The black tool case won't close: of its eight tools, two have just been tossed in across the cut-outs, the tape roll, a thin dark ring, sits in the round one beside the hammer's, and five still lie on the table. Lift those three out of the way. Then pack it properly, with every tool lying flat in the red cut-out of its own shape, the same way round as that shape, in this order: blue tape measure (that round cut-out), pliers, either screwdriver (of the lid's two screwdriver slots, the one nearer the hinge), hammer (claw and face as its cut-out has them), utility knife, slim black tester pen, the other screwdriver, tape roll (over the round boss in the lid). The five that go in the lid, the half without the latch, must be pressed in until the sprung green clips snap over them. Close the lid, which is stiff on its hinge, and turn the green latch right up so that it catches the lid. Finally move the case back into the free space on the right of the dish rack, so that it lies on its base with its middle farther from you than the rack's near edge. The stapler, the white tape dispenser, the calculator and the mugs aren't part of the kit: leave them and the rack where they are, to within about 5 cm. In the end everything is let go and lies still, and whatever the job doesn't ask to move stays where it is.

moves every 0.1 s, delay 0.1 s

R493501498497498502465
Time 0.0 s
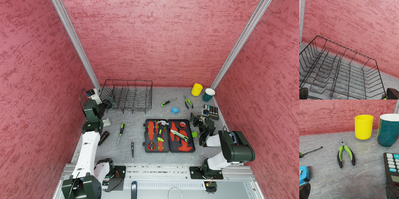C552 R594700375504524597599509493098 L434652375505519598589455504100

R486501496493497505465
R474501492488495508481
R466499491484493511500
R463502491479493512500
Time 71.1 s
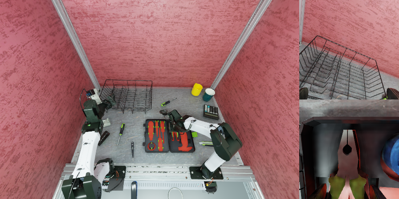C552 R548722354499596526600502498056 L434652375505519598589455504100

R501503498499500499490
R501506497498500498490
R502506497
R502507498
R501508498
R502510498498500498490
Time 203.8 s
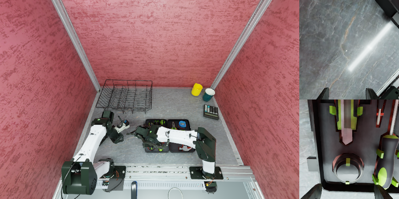C552 R504711322499599512600501502072 L452706325532594508566484426046

R537483500494485496509 L525500499507515487500
R540488499492482497500 L526499498508515486500
R539491499491478499500 L529499498509517485500
R532492497492481500500 L524499498508514487500
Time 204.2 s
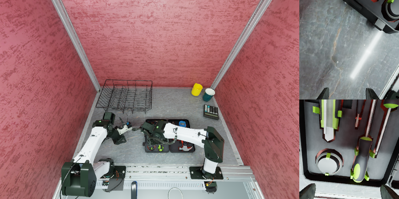C552 R516708323502600505598497518085 L459707324544589508551483416046

R534489500492480502500 L526499498509515486500
R535489499492478503500 L528498499510516485500
R530491497493481503500 L525498498508514487500
R533491499493479504500 L526497498509515486500
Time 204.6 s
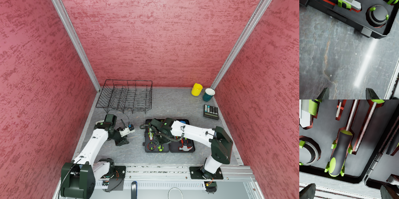C552 R525708323503600499595498531085 L464708323552585507540483410046

R535491498492477506500 L528497498510516484500
R529492497493480506500 L524497497509514486500
R532492499493479507500 L526497497510515485500
R533492499493476509500 L528496498511516484500
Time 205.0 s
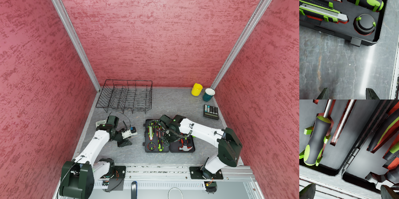C552 R537708325501600493588502548085 L470708322562578505525487404046

R526494496494480508500 L524497498509514486500
R529493498494479510500 L525502497510515485500
R530493499494476512500 L527508497511516483500
R536495501494473515500 L524519496508514485500
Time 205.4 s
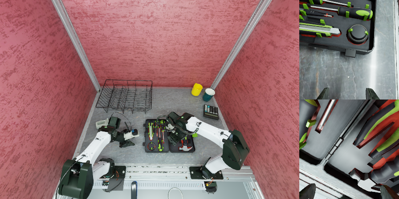C552 R545708326498599488580509560085 L475710321569572503513492401046

R539495503496472517500 L519523499507510488500
R534495503498470520500 L514513504507506490500
R531495503499469521500 L511502505507505492500
R528495504502470523500 L509495506506504493500
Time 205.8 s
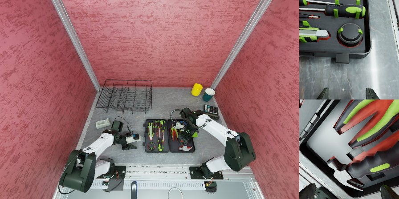C552 R561709329487597482563522575085 L478718320574567500504495400046

R526496504504471523500 L508495502503503494500
R523498504506472524500 L507496500502503495500
R521498506508472524500 L506496499501503495500
R519500507510474524500 L505497498500502496500
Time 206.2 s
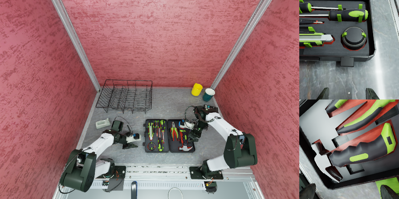C552 R572709333474595483541527587085 L480717321576565501503499400046

R518500509512475524500 L503498498499501497500
R515498511515477523500 L502499498
R512497512517480521500 L500501498
R507495513516483518500 L500501498
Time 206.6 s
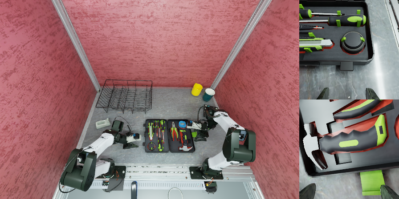C552 R580711335462591485523525594085 L481716321578562500502498400046

R504493513516486515500
R502493512514489513500
R503491512513492512500
R502491511512494511500
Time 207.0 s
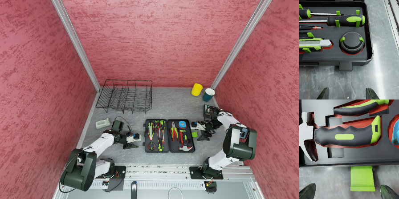C552 R584712337454588491508514599085 L481716321578562500501498400046

R502492511511495510500
R499491508508496509500
R500491508508497509500
R501491509508497508500
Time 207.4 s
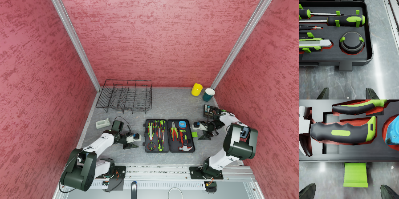C552 R586712338451587494503508600085 L481716320578562500501498400046

R501491508508498508500
R499491507506498507500
R497491505505499506500
R496490505503500506500
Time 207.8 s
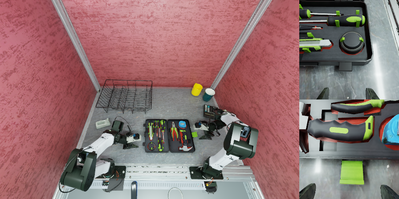C552 R587712339449586497500504600085 L481716320578562500501498400046

R496490504503501505500
R496490504502501505500
R497492502501501505500
R498494500500501504500
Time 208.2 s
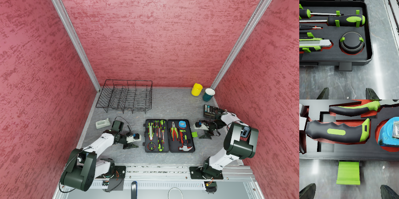C552 R587711340447585499500501600085 L481716320578562500501498400046

R498496498
R498499497
R499500498
hold
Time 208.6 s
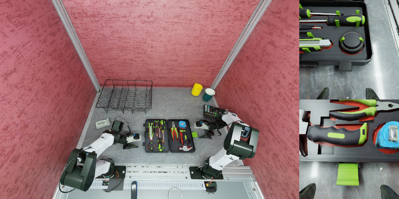C552 R586710340444583500501501600085 L481716320578562500502498400046

hold
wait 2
R495510500 L506507502
R491518500500499499500 L511512504
R491519500 L511512505501500500500
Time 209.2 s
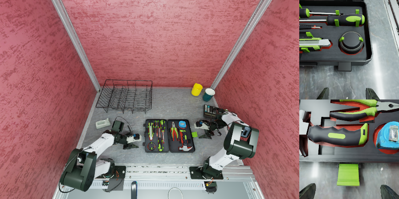C552 R586710340444583500501501600085 L481717320578563499501497400046

R490521500500500500500 L512511509
R491518502501500501500 L512508511503499500500
R491518501 L513508510
R491516501501501502500 L511508509
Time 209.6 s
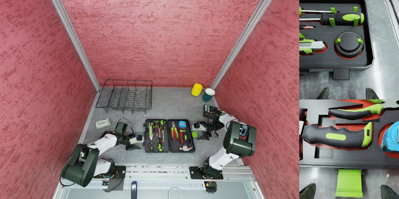C552 R584716340444583498499502600085 L485721319577563497500496400046

R492514501 L509507509503498499500
R493511502501501503500 L508506508502498499500
R493510502501501505500 L508505508502498499500
R492510501500501506500 L509505508
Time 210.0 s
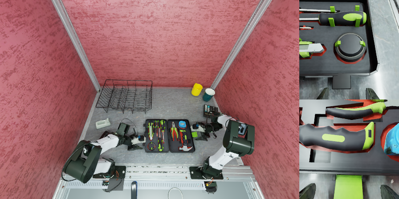C552 R582719340442582499500501600085 L487723320577563498500496400046

R493509499500501506500 L508505507
R494506499501500504500 L506503507
R496504499 L504502507
R496503499 L502500507
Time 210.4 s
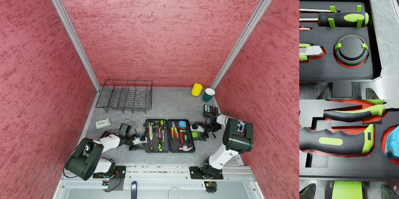C552 R581720340438579499501502600085 L489725320577563498501496400046

R497503498 L502501505
R497503498 L501501505
R498503498 L501501505
L501501504
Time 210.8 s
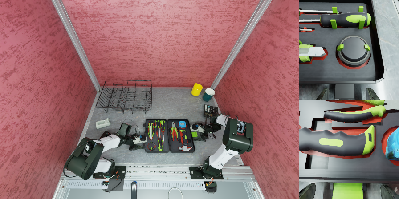C552 R580721340438578499500501600085 L489725321578563499501497400046

L501500503
L501499502
hold
hold
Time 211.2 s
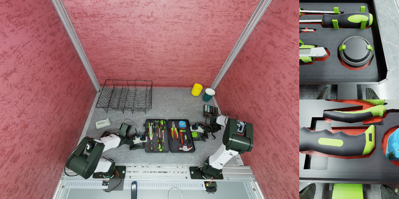C552 R580721340438578500500501600085 L490725322578563500501498400046

hold
L500500500500500500460
L500500500500500500460
L500500500500500500476
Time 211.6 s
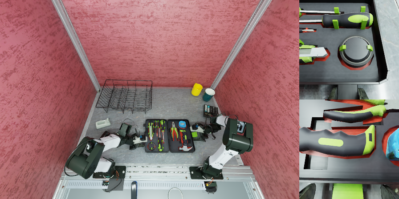C552 R580721340438578500500501600085 L490725321578563500501498400024

L500500500500500500478
L500500500500500500477
L500500500500500500477
L501489500500500502490
L502477500500500504490
L504464501500500506490
L506455501500500506490
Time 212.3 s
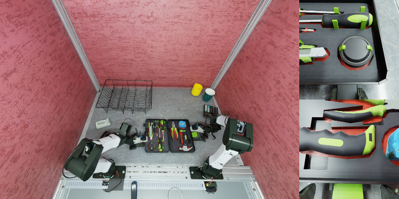C552 R580721340438578500500501600085 L490722321574567500502498400024

L512447501500500504490
L518439501500501502490
L526433502500501500490
L532428502500500498490
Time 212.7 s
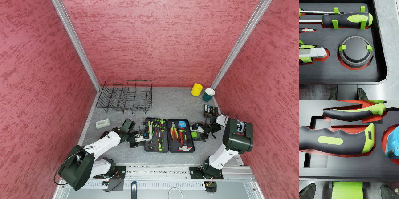C552 R580721340438578500500501600085 L490714321562579499502498400024

L541426502501500495490
L537437504502501490490
L543437505502501488490
L553435506502502487490
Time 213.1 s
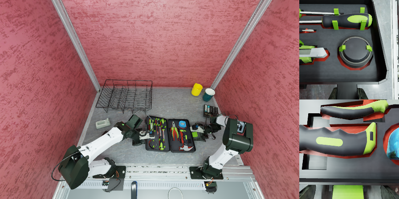C552 R581722340438579500500500600085 L493704320551586499504497400024

L551439507503502486490
L547445508504503481490
R498498499 L554441508504503479490
R498498499 L552443508504503478490
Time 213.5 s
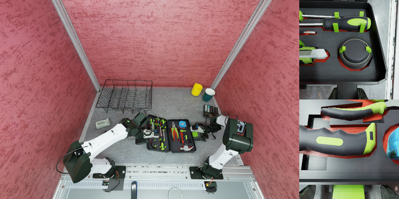C552 R581722340439579500500500600085 L496700320543590498505496400024

R498498499 L550445508504503477490
R497498499 L560443508504504477490
R497498499 L558445508504504476490
R497498499 L556447508504504475490
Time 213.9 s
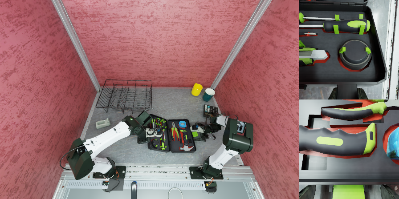C552 R581722340439579500500500600085 L498696320538593498506496400024

R497497499 L565445507504504475490
R497497498 L563447507504504475490
R496497498 L561449507504504474490
R496497498 L569450507505505474490
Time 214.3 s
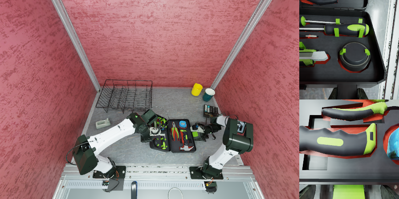C552 R582722340440580500500499600085 L502693320533594498507496400024

R496497498 L568451507505505473490
R496497498 L566453507505505472490
R495497498 L562457507505506469490
R495497498 L560458508505506469490
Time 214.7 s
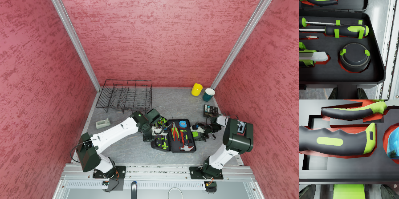C552 R582722340440580501500499600085 L504691320530595498508496400024

R495497498 L560458508505506469490
R495497498 L560458508505506469490
R495497498 L560458508505506469490
R495497498 L560458508505506469490
R495497498 L560458508505506469490
R495497498 L560458508505506469490
R495497498 L560458508505506469490
R495497498 L560458508505506469490
R495497498 L560458508505506469490
R495497498 L500500500500500500490
R495497498
R495497498
R495497498 L502499500
R495497498 L503498500500500495490
R495497498 L505497500501500491490
R495497498 L507496500502501484490
R495497498 L511493499503502477490
R496497498 L517488501504502471490
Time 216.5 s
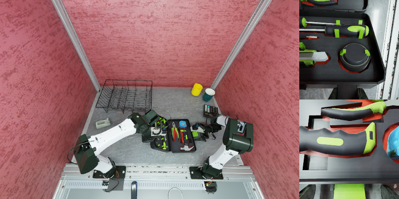C552 R582722341439579501500499600085 L502692319534594499508496400024

R496498498 L524481502505503467490
R497498498 L534473504506504463490
R497498498 L544464505507504459490
R497499498 L557455506507505457490
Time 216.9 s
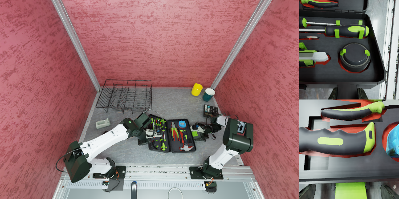C552 R581722341439579501500499600085 L499697318547588501510495401024

R497499498 L558451508506505460490
R497499497 L558449510506506463490
R496499496 L557449510506507465490
R495499496 L556449511507507465490
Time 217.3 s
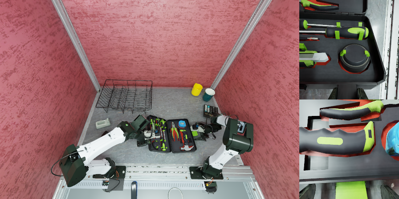C552 R582722341439580501500499600085 L499698317551586502511495401024

R495499496 L556449511507507466490
R495499496 L556449511507507466490
R495499496 L556449511507507466490
R495499496 L556449511507507466490
R495499496 L556449511507507466490
R495499496 L556449511507507466490
R495499496 L556449511507507466490
R495499496 L556449511507507466490
R495499496 L556449511507507466490
R495499496 L500500500500500500490
R495499496
R495499496 L501499500
R495499496
R495499496 L502498500501500495507
R495499496 L502498500501500492500
R495499496 L503497500503501485500
R496499496 L506495500504501480500
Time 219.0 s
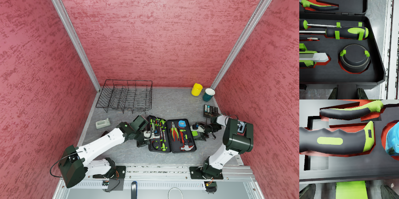C552 R582722341439579501500499600085 L499699317553585502512495401024

R496499496 L509491501505502475500
R497500496 L513486502507503472500
R498500496 L517480504507503469500
R498500496 L521473505507503466500
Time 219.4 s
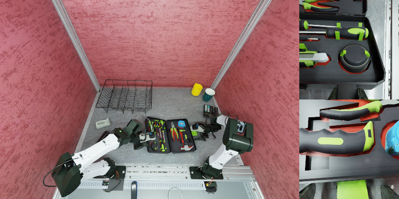C552 R581721341438579501500499600085 L496704315565576504513495401024

R498501496 L524468506507504466500
R498501496 L526463506508504465500
R498501496 L527461507508505469500
R498501496 L527458508508505471500
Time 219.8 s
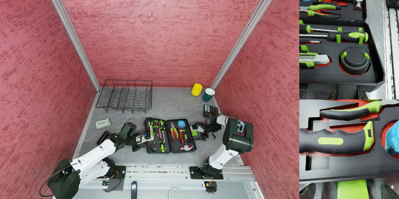C552 R581721341439579501500499600085 L495707315576565507514493401025

R498501496 L527456508508505475500
R498500496 L527456509509505477500
R497500496 L526456509510505479500
R497500495 L526456510510505479500
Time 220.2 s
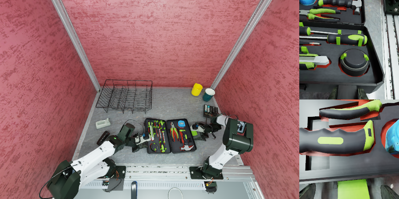C552 R582721341439579501500499600085 L496707315578562506515491401025

R497500495 L525456510511505480500
R497500495 L525456510511506480500
R497500495 L525456510511506480500
R497500495 L525456510511506480500
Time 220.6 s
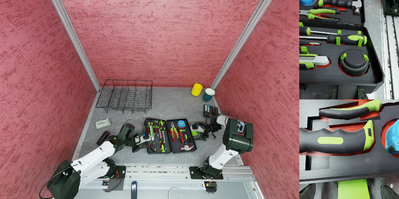C552 R582721341439579501500499600085 L496707315579562506515490402025

R496500495 L525456510511506480490
R497500495 L525456510511506480490
R497500495 L525456510511506480490
R496500495 L525456510511506480490
R497500495 L525456510511506480490
R497500495 L526456509510506484490
R496500495 L526455507509506488490
R497500495 L527453506508505496490
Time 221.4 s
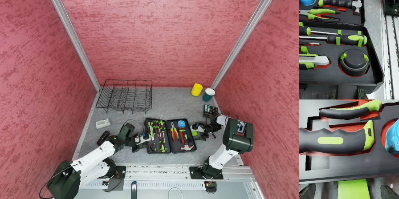C552 R582721341439579501500499600085 L496707315578562506515490402025

R497500495 L528453505507505503490
R497500495 L527455504506505508490
R496500495 L526461503506505511490
R496500495 L527462503505506514490
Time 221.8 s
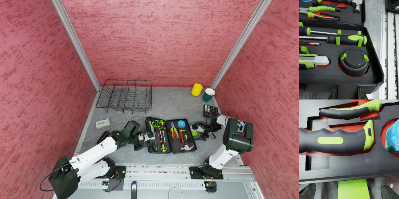C552 R582721341439579501500499600085 L499700315567575505517491402025

R496500495 L528464503505506516490
R496500495 L530465503504507517490
R497500495 L531468503504507518490
R496500495 L533470503503507519490
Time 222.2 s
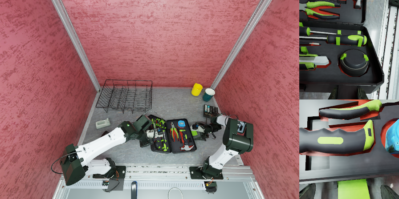C552 R582721341439579501500499600085 L505691316547588502518493402025

R497500495 L535471503503507520490
R496500495 L535474503502507519490
R496500496 L535476503502507518490
R497500496 L528481502502507513490
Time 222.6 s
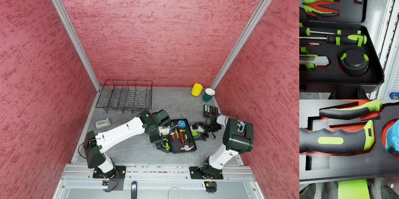C552 R582721341439579501500499600085 L514683317521598500518496402025

R497500496 L523485501503507508490
R497500496 L515490500503507502490
R497500496 L511492500503506499490
R497500497 L509493500503506497490
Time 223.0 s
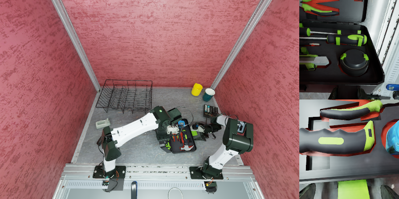C552 R581721341439579501500499600085 L518681317512599499517497401024

R497500497 L509493500503506497490
R498500497 L510493500503506497490
R499501498 L510493500503505496490
L510494500503505496490
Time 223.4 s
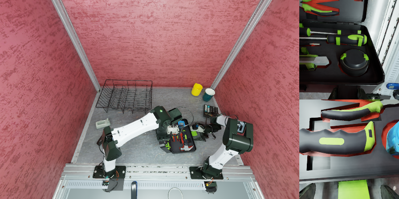C552 R581721340438579500500500600085 L518681317511599499516498401024

L509494500503505496490
L509495500502504496490
L508495501501502496490
L506496502501500496490
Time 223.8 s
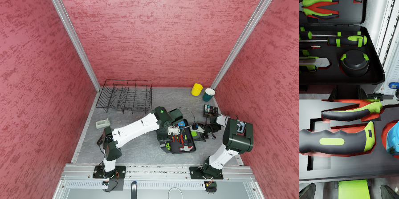C552 R580721340437578499500501600085 L518680317511599501512500401024

L506497502500500496490
L506497502500500496490
L506497502500500496517
L505497502500500496517
